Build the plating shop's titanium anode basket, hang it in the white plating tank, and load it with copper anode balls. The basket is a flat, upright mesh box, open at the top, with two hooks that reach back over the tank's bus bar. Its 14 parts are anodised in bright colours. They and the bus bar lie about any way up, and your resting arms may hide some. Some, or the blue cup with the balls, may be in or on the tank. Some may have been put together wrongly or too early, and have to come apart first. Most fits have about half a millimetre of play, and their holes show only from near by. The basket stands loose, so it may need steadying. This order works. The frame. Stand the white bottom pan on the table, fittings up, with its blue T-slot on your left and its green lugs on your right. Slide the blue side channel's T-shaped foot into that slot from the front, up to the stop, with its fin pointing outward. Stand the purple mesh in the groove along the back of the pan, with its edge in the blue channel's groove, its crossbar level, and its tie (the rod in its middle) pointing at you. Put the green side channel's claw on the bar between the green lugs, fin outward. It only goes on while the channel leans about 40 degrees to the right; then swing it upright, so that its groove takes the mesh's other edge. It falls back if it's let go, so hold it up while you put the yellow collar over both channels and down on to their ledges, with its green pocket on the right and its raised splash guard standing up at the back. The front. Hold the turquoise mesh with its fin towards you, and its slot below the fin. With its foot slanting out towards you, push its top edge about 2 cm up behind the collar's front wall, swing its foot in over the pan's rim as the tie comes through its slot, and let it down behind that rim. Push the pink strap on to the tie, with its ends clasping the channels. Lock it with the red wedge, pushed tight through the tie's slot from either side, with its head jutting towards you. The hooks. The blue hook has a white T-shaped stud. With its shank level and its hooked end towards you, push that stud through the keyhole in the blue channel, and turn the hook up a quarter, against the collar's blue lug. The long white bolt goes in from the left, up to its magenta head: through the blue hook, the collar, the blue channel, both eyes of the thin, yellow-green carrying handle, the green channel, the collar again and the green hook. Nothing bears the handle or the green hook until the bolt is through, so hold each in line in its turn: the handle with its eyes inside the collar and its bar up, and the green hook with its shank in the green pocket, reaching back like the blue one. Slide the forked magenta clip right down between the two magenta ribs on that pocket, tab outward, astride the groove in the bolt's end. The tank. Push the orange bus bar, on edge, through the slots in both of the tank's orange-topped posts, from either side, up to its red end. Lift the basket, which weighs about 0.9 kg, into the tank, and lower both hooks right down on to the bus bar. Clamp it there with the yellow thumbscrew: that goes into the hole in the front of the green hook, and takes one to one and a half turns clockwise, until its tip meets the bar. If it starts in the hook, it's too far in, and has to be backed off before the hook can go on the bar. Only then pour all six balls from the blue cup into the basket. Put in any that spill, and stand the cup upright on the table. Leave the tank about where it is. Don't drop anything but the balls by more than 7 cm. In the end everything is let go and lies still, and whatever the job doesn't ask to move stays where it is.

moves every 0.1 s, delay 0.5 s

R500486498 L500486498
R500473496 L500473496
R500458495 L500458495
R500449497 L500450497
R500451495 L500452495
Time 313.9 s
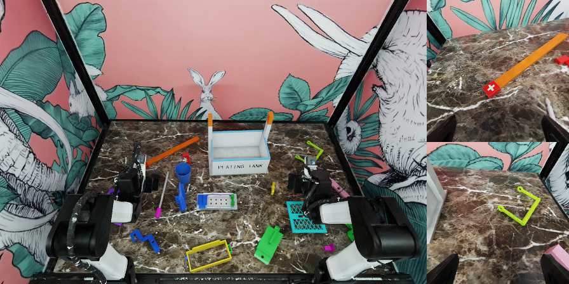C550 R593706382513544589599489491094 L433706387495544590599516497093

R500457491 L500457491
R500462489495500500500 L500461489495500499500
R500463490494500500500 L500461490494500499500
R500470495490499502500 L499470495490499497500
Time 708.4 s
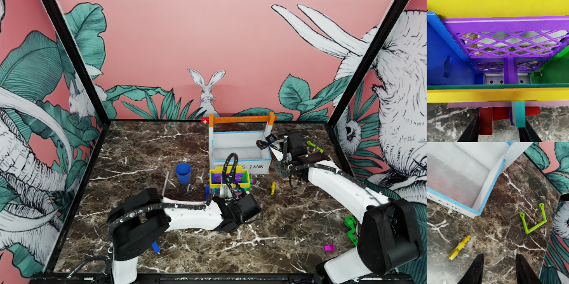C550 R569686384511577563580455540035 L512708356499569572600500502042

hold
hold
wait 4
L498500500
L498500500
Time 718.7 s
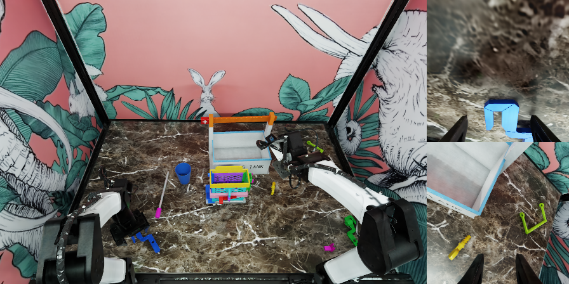C550 R569686384512577563580455540036 L433725326507599490581500559067

L500501498
L501501498
L500501498499500500460
L500500500499500500460
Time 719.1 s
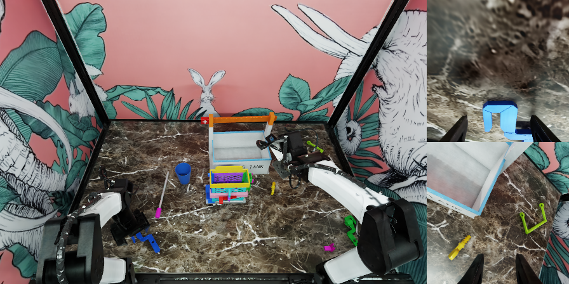C550 R569686384512577563580455540036 L433726327507599491581500559067

L500499501500500500472
L499499501500500500487
L499499501500500500487
L499499501500500500487
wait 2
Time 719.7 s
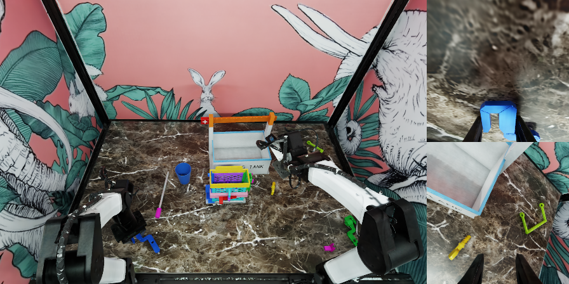C550 R569686384512577563580455540036 L433726326507599490581500559033

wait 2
R486495495501499503500 L500497501
R472491491502498506500 L500496501
R461487487503497509500 L500494501
R458483483503497511500 L500492501
R461479480503499512500 L500491501
R462477479503499513500 L500491501
R461477477502499514500 L500490501
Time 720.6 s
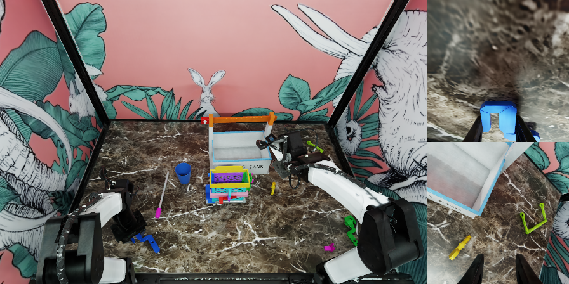C550 R567686383511577563580456540036 L433726326507599490581500559033

R462477476501499514500 L500490502
R462476475501499514500 L500490502
R463478473501499515500 L500490502
R464481471500499515500 L500489502
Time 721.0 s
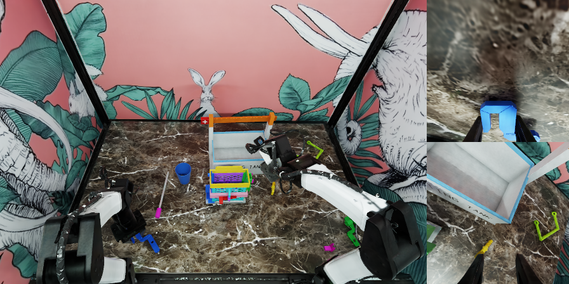C550 R554684379501576564581462544036 L433725326507599489581501559033

R465484471499499515500 L500489502
R467494470498498514500 L502486505504502499490
R468502469497498514500 L504483507505504497490
R471509470497498513500 L505481509506505497490
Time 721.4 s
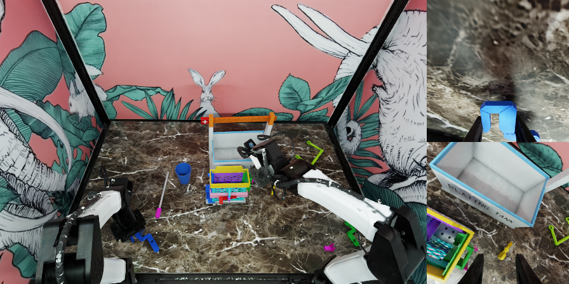C550 R542680372491575565583470547036 L433723326507599489581501559033

R472512469497498514500 L509485514508509494490
R471511470497498515500 L512490518511512493490
R473507473498499515500 L514493518511513492490
R473506473498499515500 L515493522513514492490
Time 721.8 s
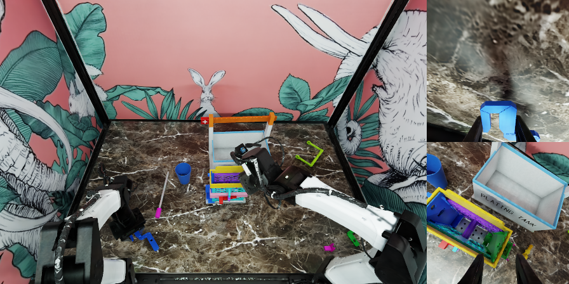C550 R530678363479574564585480550036 L433721326507599490581500558033

R474507470498498516500 L515493526515515492490
R475507469497498515500 L515493527516515492490
R477507467496498515500 L515492529517515492490
R476507466496498516500 L516492528517515493490
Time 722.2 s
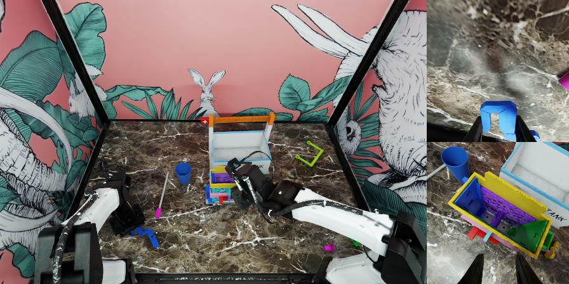C550 R523684353471575560584490553036 L435718329510599494585494553033

R478509463495498516500 L516491529518515493490
R484503475496499513500 L518490531520517492490
R489496488498500510500 L520489533521519491490
R492490498499501509500 L522487534523521491490
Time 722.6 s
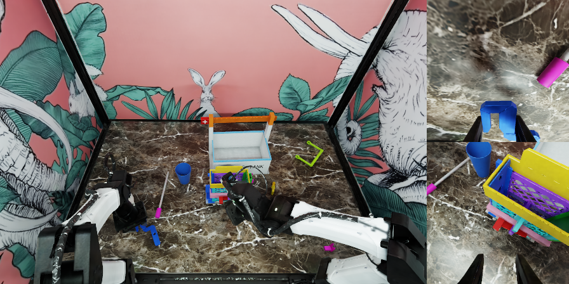C550 R516690343462574556583499556036 L438717334516599501590485541033

R495491499500501507500 L523486534524522492490
R497493499500500505500 L524484533525523492490
R498494499500500504500 L524483532525523492490
R499496499 L524482531525523493490
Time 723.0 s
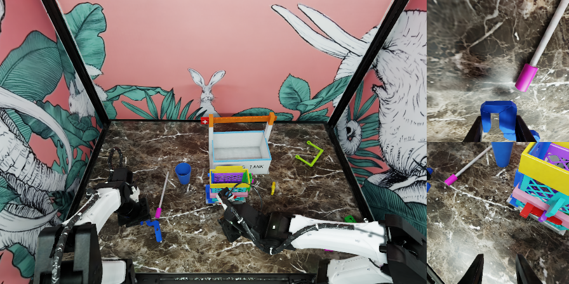C550 R511695333454573551580509559036 L442717340523597511593475527033

R499498499 L524481530526523493490
L524480529527523493490
L524479528527523493490
L525478526527523494490
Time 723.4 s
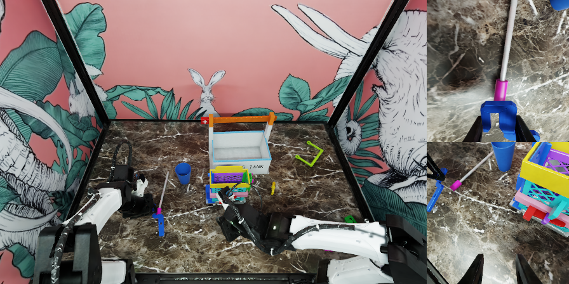C550 R510694333452570552581513558036 L447714347532592522594466504033

L525478524527523495490
L525476523528523495490
L524475522529523495490
L524474520529523495490
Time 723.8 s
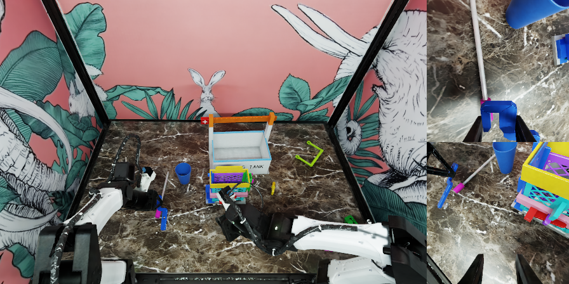C550 R510693333450569552580515558036 L452710354541585532591464480033

L525473518529523495490
L525472517530522496490
L525472516530522496490
L524474515531522496490
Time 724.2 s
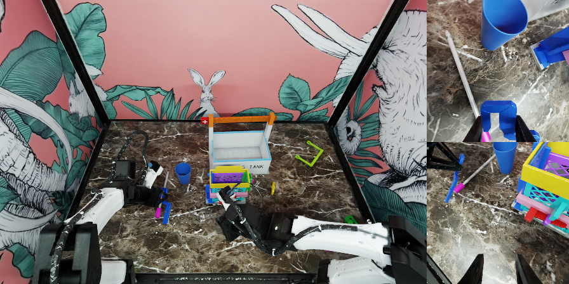C550 R510693333450569552580515558036 L457706360550577539584467456033

L524475514531522496490
L523478512532522497490
L523478511533522497490
L523478510534522497490
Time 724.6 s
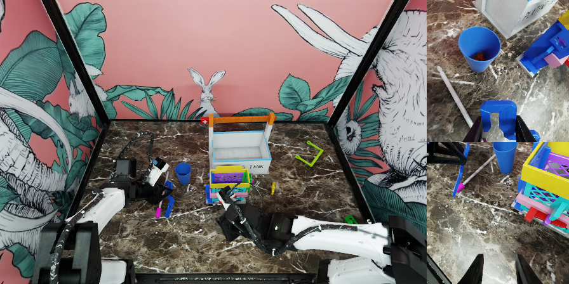C550 R510693333450569552580515558036 L462702364559568543573476436033

L523477509534521497490
L522476507535521497490
L522475505535521497490
L521475502535521497490
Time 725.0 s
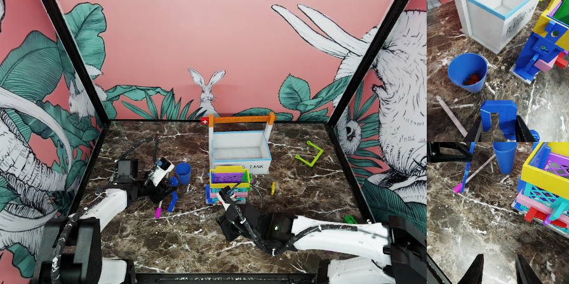C550 R510693333450569552580515558036 L467699366568558545561490421033

L521475500535521498490
L520475497536520498490
L519476495536520498490
L519476493536520498490
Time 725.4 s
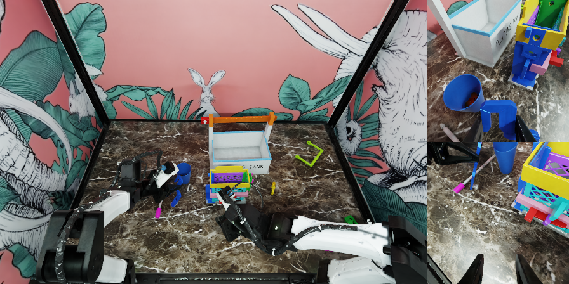C550 R510693333450569552580515558036 L471698368575548545547508412033

L518476492536519498490
L517476490535519497490
L516477488535518497490
L515478487534517498490
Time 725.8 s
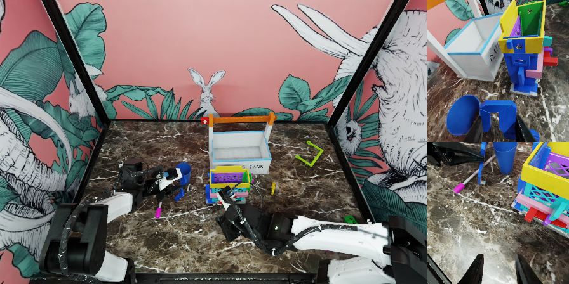C550 R510693333450569552580515558036 L475696368582537543533530410033

L514478486533517498490
L513478485532517498490
L512480484531516498490
L512482482530515498490
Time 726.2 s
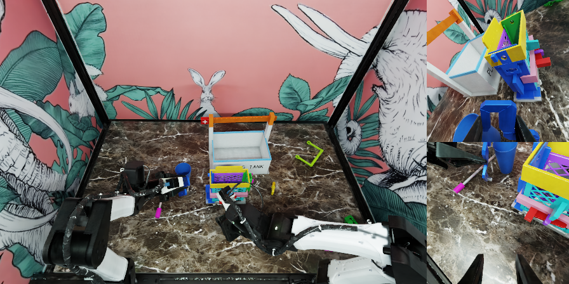C550 R510693333450569552580515558036 L479695366588528539521550416033

L511483480530515498490
L510483480530515498490
L510484480530515498490
L509484479530515498490
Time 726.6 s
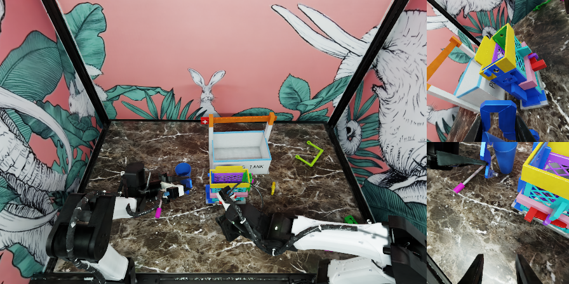C550 R510693333450569552580515558036 L482692364592519533511568428033

L509486477530515498490
L508486476531514498490
L508487474531514498490
L507488474531514498490
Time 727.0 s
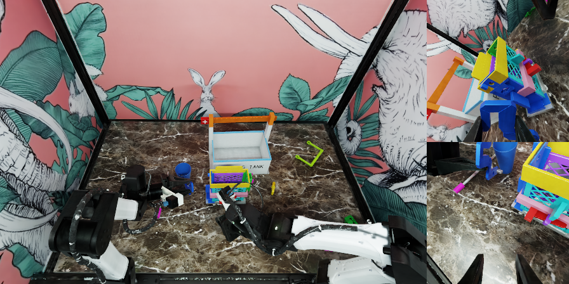C550 R510693333450569552580515558036 L484691360595513527505582443033

L507488474531514498490
L509490476528513498490
L510493477526512498490
L512495481521510498490
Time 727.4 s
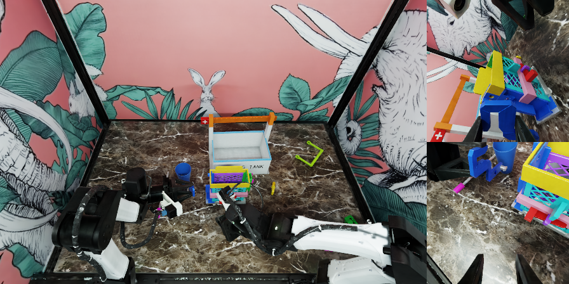C550 R510693333450569552580515558036 L486690355598508519500592461033

L511495484518508498490
L508494488514506498490
L507494491511504498490
L508495492509503498490
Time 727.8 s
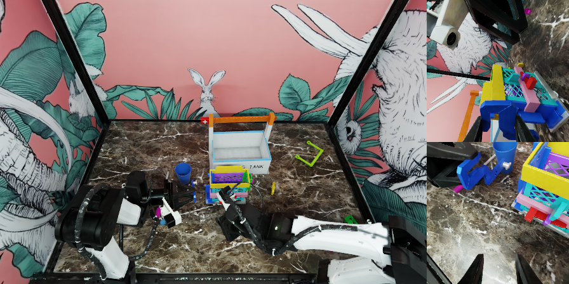C550 R510693333450569552580515558036 L488689350599504510498598482033

L508496493507503498490
L508496494506502498490
L508496496505501498490
L508495496505501498490
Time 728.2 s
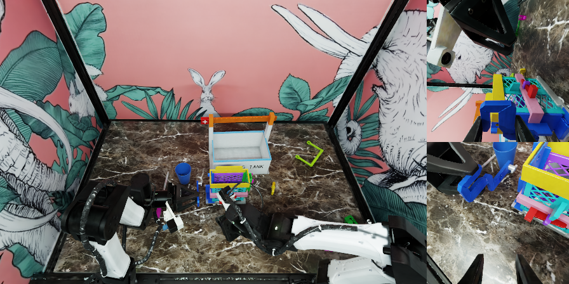C550 R510693333450569552580515558036 L491690347600503505497600493033

L505494497505501499490
L503493497505500499490
L501493498505500499490
L501492497505501498490
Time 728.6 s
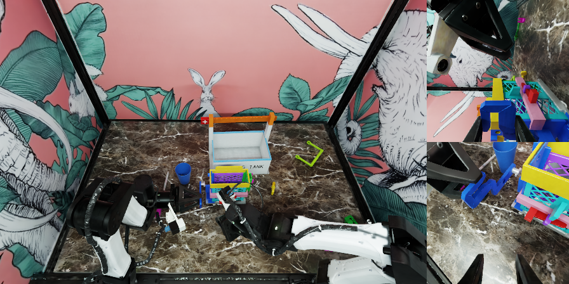C550 R510693333450569552580515558036 L493691346600502502498600496033

L501492496505501498490
L501492496505501498490
L501494497504501499490
L501496497
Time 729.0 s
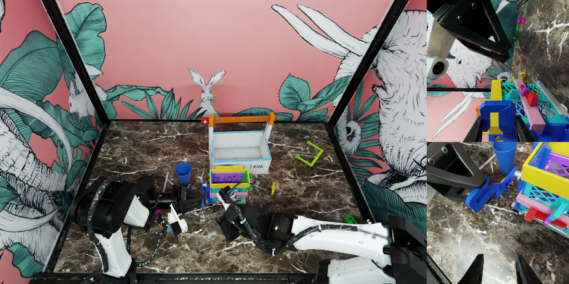C550 R510693333450569552580515558036 L494691346600502502498600496033

L500497498
L500497498
L500497499
hold
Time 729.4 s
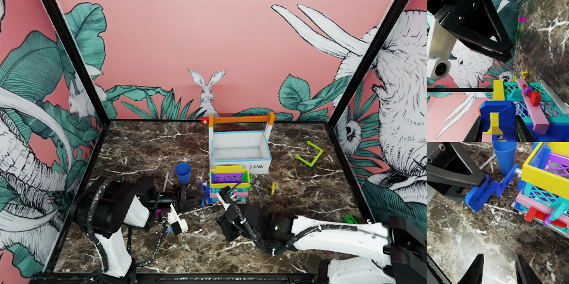C550 R510693333450569552580515558036 L494690346600501502499600498033

hold
hold
hold
hold
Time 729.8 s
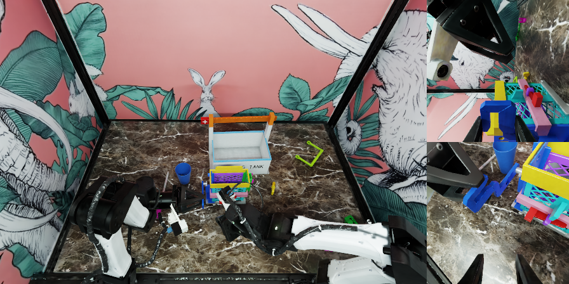C550 R510693333450569552580515558036 L495690345600501502499600500033

L503501500
L506501501
L505501501
L503501503
L501501505
L500501505
L500501504
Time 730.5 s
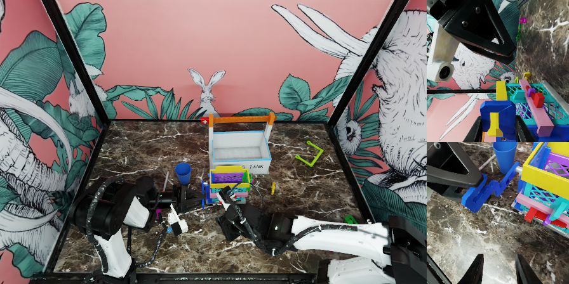C550 R510693333450569552580515558036 L495689345600501501499600501033

L500501504
L500501504
L501501503
L500501503
